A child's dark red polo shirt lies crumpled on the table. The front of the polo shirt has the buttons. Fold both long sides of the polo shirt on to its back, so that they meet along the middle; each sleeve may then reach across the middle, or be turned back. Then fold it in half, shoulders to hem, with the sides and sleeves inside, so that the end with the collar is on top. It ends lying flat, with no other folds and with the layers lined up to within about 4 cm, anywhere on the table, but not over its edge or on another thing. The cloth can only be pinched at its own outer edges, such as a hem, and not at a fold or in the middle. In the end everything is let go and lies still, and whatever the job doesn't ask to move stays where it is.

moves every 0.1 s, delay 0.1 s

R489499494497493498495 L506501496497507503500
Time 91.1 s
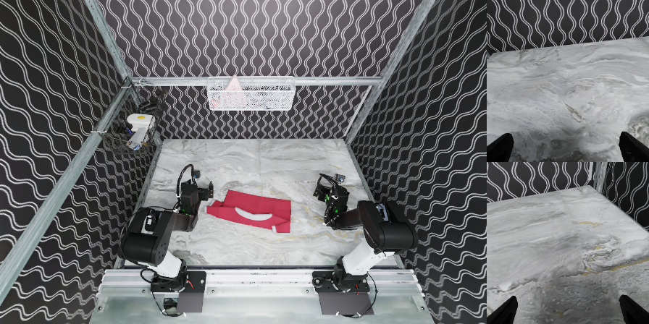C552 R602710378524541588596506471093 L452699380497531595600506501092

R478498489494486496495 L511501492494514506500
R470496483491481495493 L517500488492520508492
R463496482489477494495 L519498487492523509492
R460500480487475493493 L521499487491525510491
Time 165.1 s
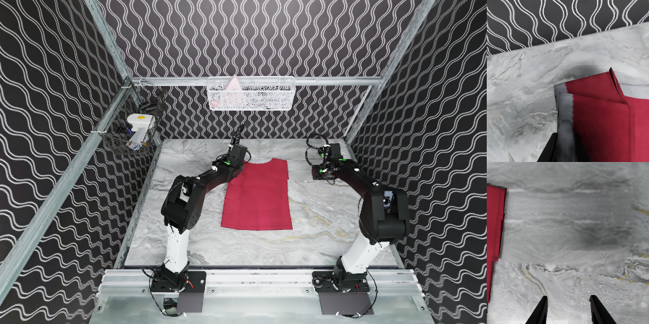C552 R588702389499588548600501501038 L488693411483556581597524504012

L535468499507502512490
L535483498505502514490
L532494499503501515490
L534502499502501515490
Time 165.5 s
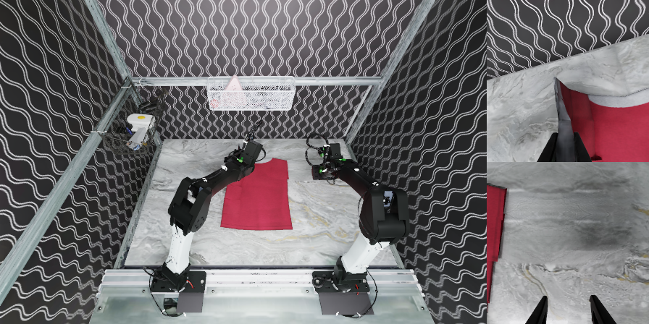C552 R588702389499588548600501501038 L501684410482549585594533501011

L535502499503501515490
L533501499504501514490
L534506498504501513490
L534510498503501513490
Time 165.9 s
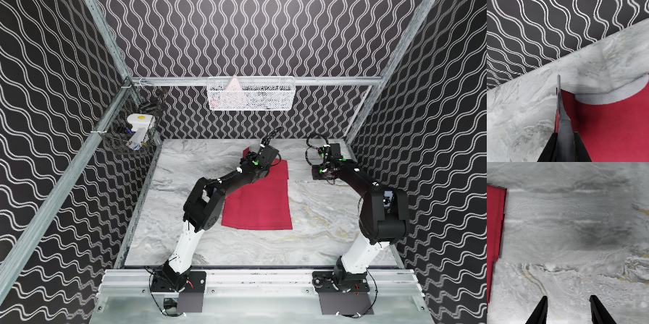C552 R588702389499588548600501501038 L513688409479547586589546497011

L531511500503501511490
L529517499503501511490
L527521499503500510490
L525521500503500509490
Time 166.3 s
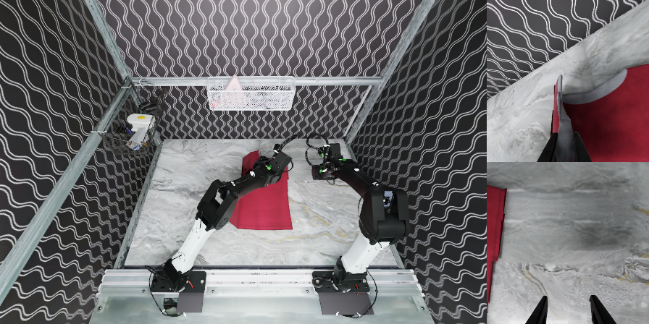C552 R588702389499588548600501501038 L524695408477544587583556494011

L525524499502500509490
L524527499502500509490
L522525499503500507490
L514515500503499505523
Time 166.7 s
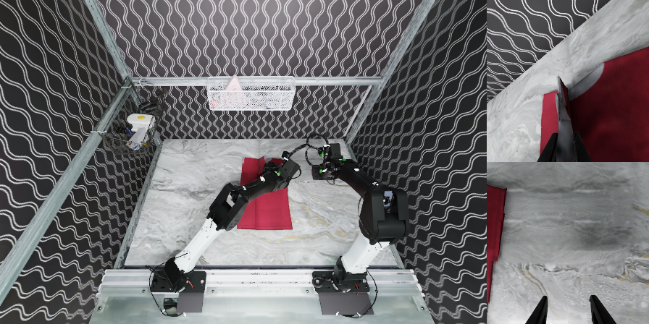C552 R588702389499588548600501501038 L533705407475543587578562492011

L506504500503499503523
L501493503504498501518
L500489504504498500500
L501489504504499500500
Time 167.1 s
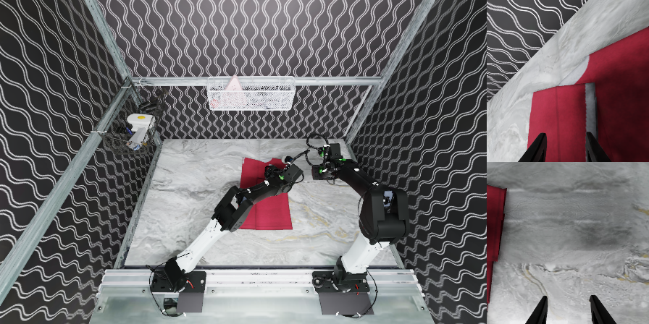C552 R588702389499588548600501501038 L535710406474542587575565491033

L501490504504499500500
L500479499503499500500
L501466496
L502456493
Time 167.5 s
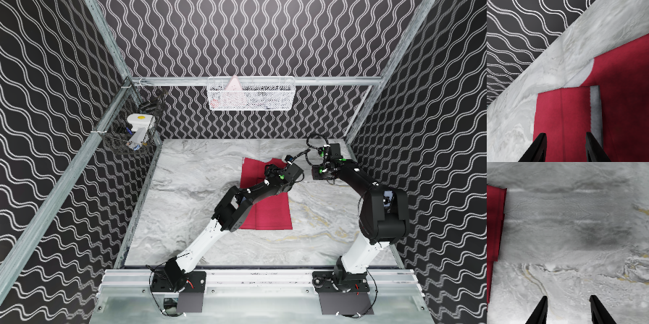C552 R588702389499588548600501501038 L535708407472540587574567493033

L492452489499503496500
L481451486496506494500
R485503499502500500500 L469460487493509491500
R471506499504501500500 L468470492493511488500
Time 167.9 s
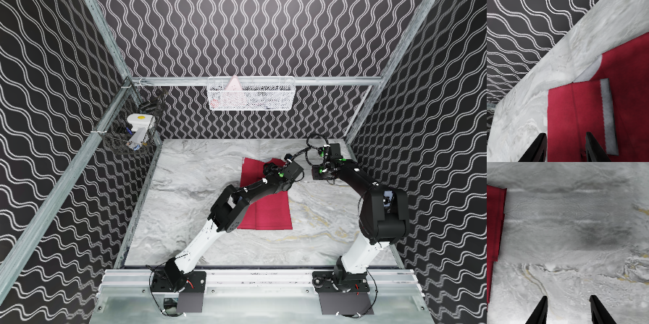C552 R588702389499588548600501501038 L531701402474544586573567488033

R459509499506501500500 L465484499492512486500
R466508497505501500500 L478494502494510489500
R469505499506503500500 L482497500493511489500
R470504501508505500500 L483495497493513488500
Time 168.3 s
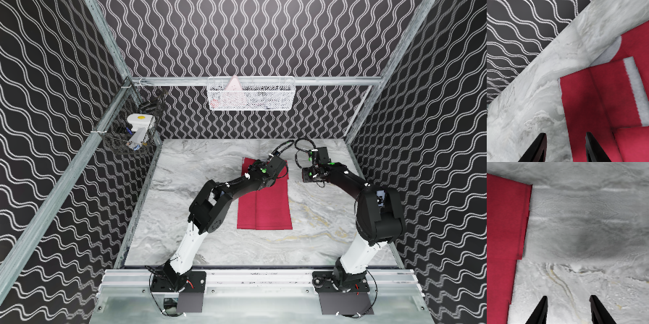C552 R577704389497586551600501504038 L518697401482553583576561478033

R465506501509506500500 L474495492491515488500
R471506499506504500500 L482487496495511488500
R473509500507505500500 L480485499496511487500
R474513501507506500500 L480490496494513487500
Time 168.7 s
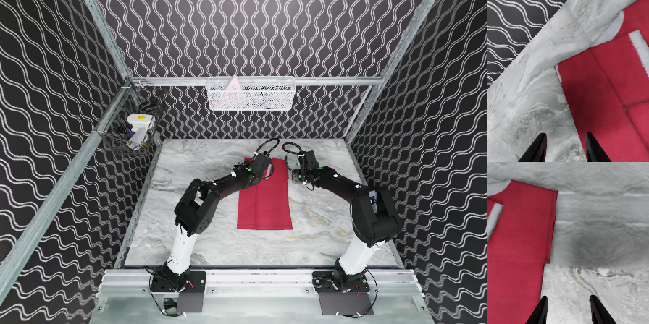C552 R566705389498583556600501503038 L508699399492562578578553467033

R472517500507506499500 L474496490492515488500
R472526498506504499500 L468495492491515487500
R481532499505504500500 L468493492491516487500
R491534500504505500500 L473493491492517487500
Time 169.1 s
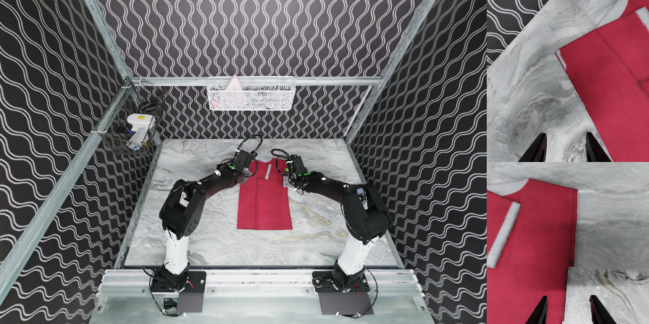C552 R556711389499580560600500501038 L496700397503570572579543455033

R497523501504505500500 L473495488491518487500
R498509502504503500500 L473498485490519487500
R498499502504502500500 L474499483490519488500
R499497501503502500500 L472500481489519488500
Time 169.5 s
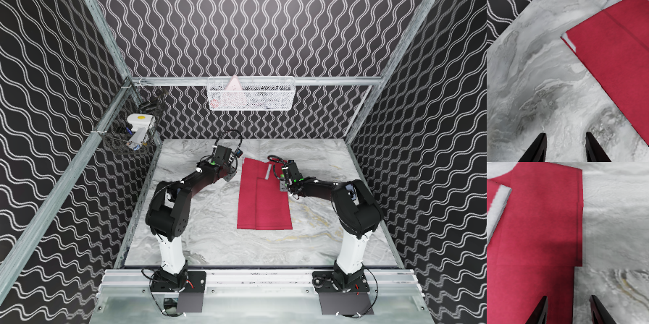C552 R555719389501579561600500498038 L482700397516575564577531445033

L474500479489519488500
L476500479489518488500
R499500498 L488496482492516490500
R500501497 L494494484494515490500
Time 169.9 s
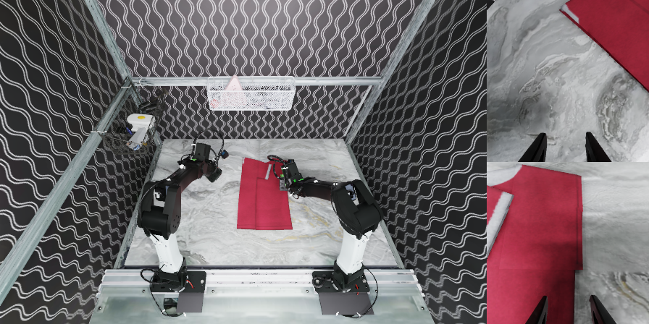C552 R555718389502578562600500497038 L469702393528580553573518434033

R501501497 L497493488495514490500
L495495489495512490500
L493498490495510491500
R500498501 L495501490495509492500
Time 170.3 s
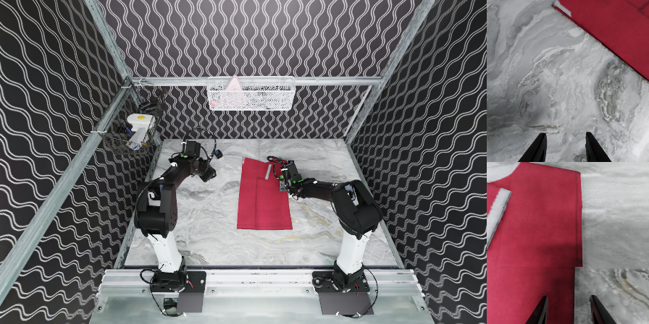C552 R555719389502578562600500497038 L464701392536581547568512427033

L499501490495508493500
L500500491496507493500
L500498492496507493500
L499498492496506492500
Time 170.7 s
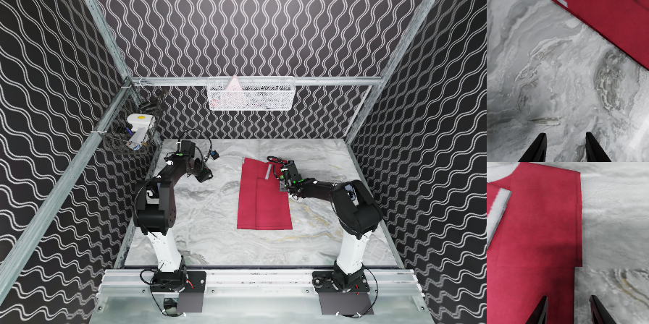C552 R555719389502578562600500497038 L461702390539582542565508424033

L499498493496506492500
L502499493497505493500
L505498494498504493500
L508497494498503494500
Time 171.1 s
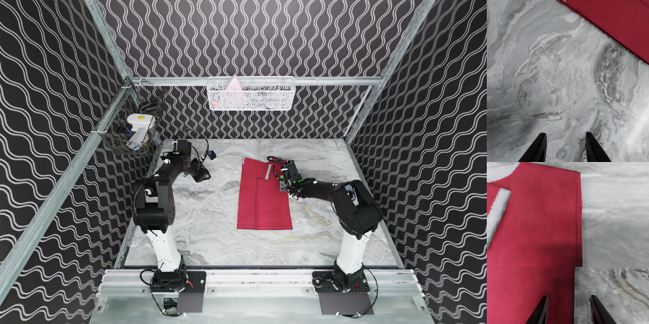C552 R555719389502578562600500497038 L459702390541582539563506422033

L508497495499503494500
L507497495499503494500
L507497496499503494500
L506497496499502494500
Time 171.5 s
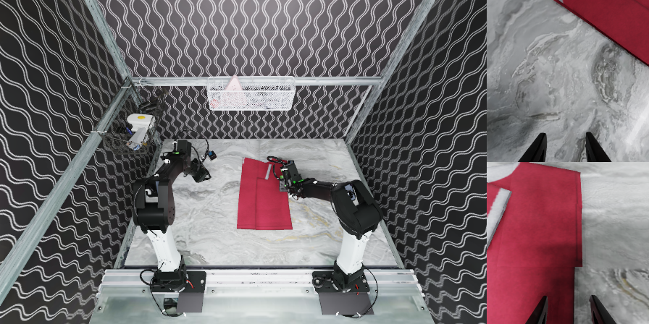C552 R555719389502578562600500497038 L460702389544581538562504421033

L504498497499501496500
L502499499
hold
hold
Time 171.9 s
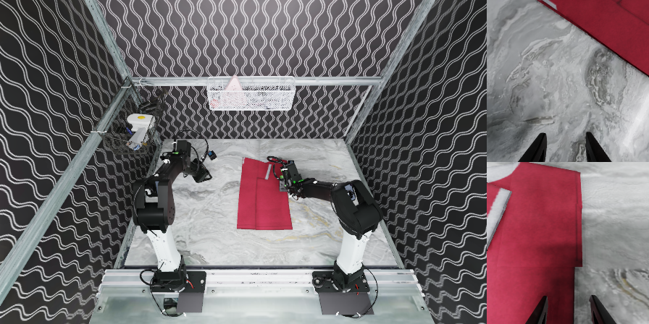C552 R555719389502578562600500497038 L461701388547580537561501421033

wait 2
R500501502501501500500
R500504503501503500500
R500504504500503500500
R500507503500503500500
R500511503
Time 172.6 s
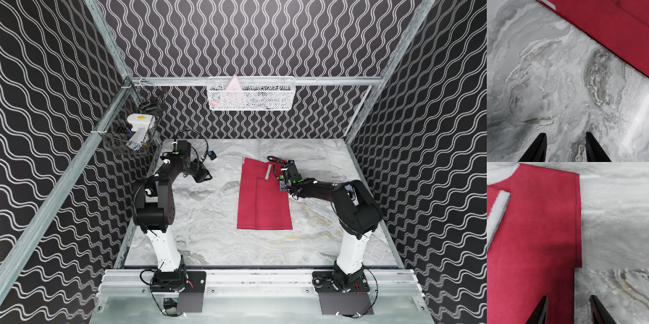C552 R555719389502578563600500496038 L461701388547580537561501421033

R501515501
R501518500
R501521499
R502522498
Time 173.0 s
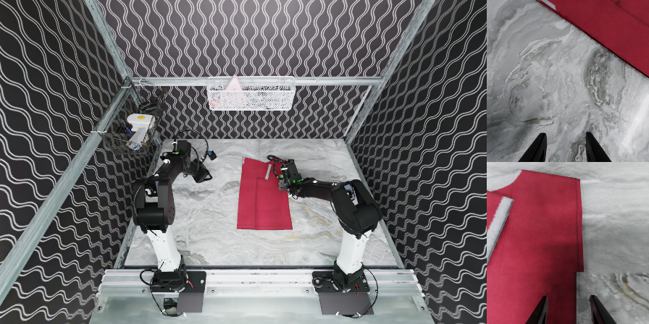C552 R554719390502577564600501495038 L461701388547580537561501421033

R502523497
R502525496498502499500
R503525495498502498500
R503527494497502498500
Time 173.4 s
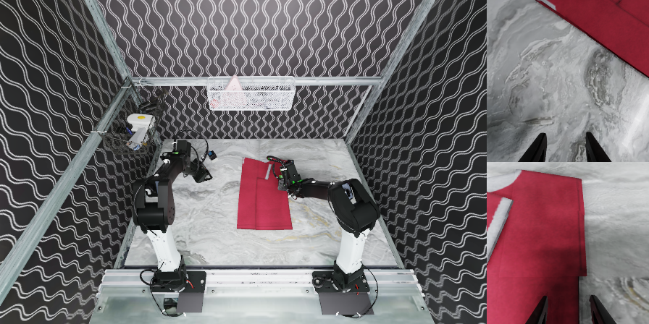C552 R554720391502576565600502495038 L461701388547580537561501421033

R503527494497501498500
R503526494497501498500
R503527493497501498500
R500500500500500500500
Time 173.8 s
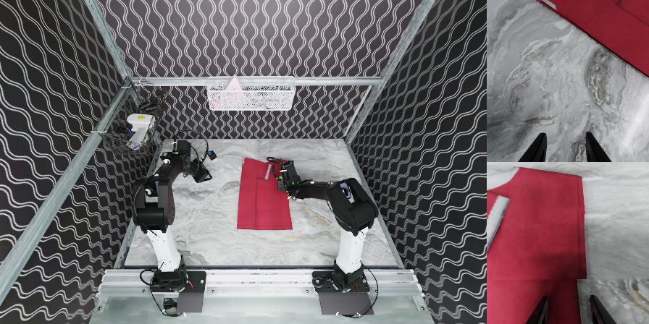C552 R554722392502575566600503494038 L461701388547580537561501421033

R500500500
hold
hold
R500501499500500500462
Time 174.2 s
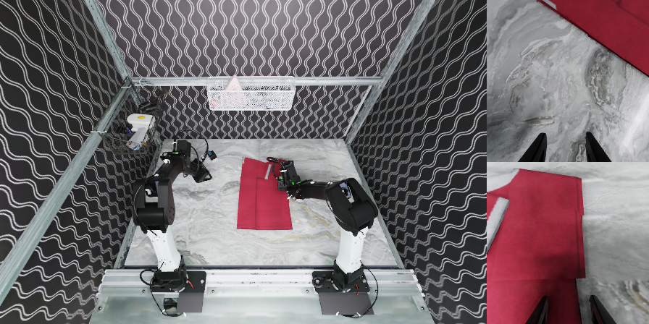C552 R554722392502575566600503494038 L461701388547580537561501421033

R500502499500500500462
R500502499499500500483
R500502499499500500489
R500502499499500500489
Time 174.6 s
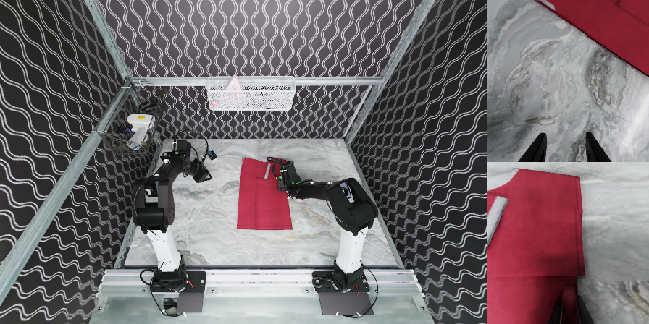C552 R554721392502575566600503494011 L461701388547580537561501421033

R500502499499500500489
R500502499
R500502499
R500502499
R500502499
R500502499
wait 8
R496488496497500494490
R492474492494501488490
R491471492494501487490
R489463494496502486490
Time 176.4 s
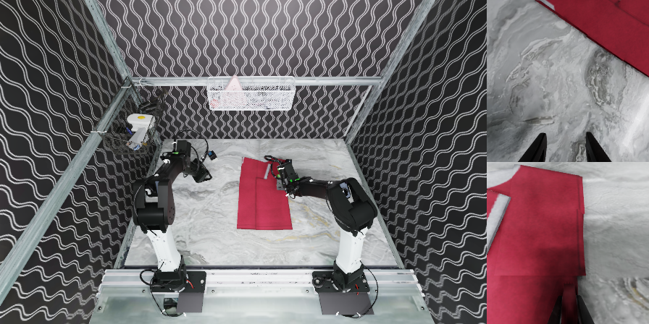C552 R551719391505578563600498495011 L461701388547580537561501421033

R493461494497503485490
R495460496499503485490
R489461497499503481490
R486466496498503477490
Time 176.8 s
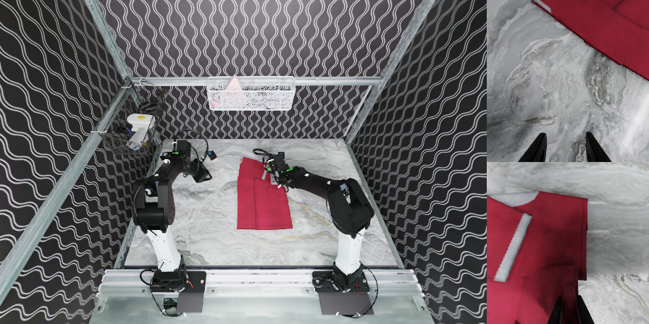C552 R545706392513578561599487496011 L461701388547580537561501421033

R490478496498503480490
R488489494496503476490
R488495494495504472490
R478499499496504472490
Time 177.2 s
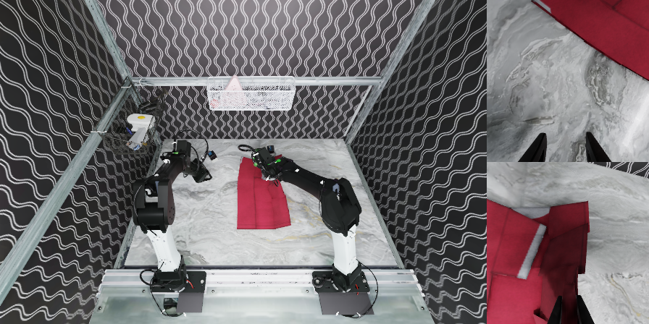C552 R537697393524576561596472496011 L461701388547580537561501421033

R472505496497503473490
R485508492498503477490
R490516493499504483490
R491521495499504487490
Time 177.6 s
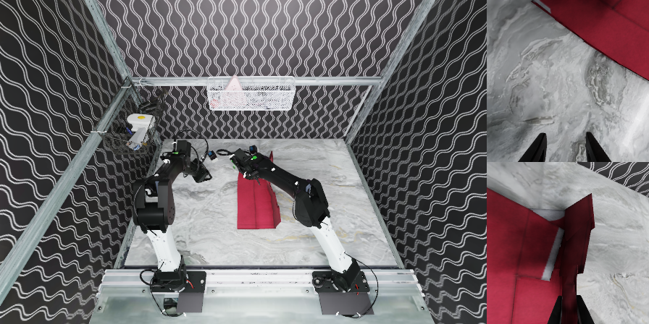C552 R523699393539571558589454497011 L461701388547580537561501421033

R485522500501504492490
R480530500502502497490
R481535497502502500490
R482535498502501503490
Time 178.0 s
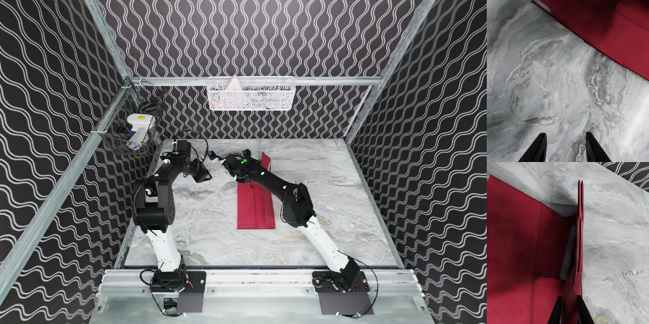C552 R517706394541571558588453495011 L461701388547580537561501421033

R487526501502501503522
R491518502502501502522
R495515500501501500518
R497513499
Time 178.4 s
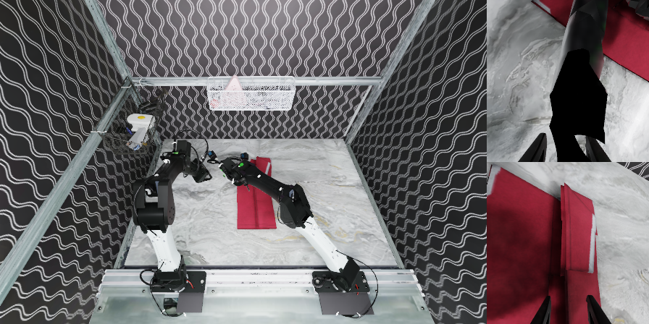C552 R514710394539571558590456493032 L461701388547580537561501421033

R497510500
R497507500
R497490498503500500500
R496473496506500502500
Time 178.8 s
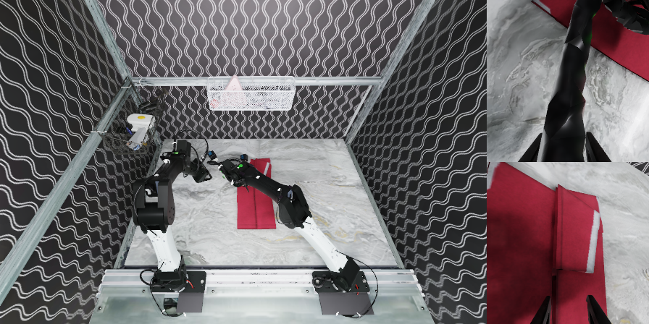C552 R514713393539572558590456493032 L461701388547580537561501421033

R497458496508500504500
R501449500509495504500
R505441505510491505500
R510449515510484504500
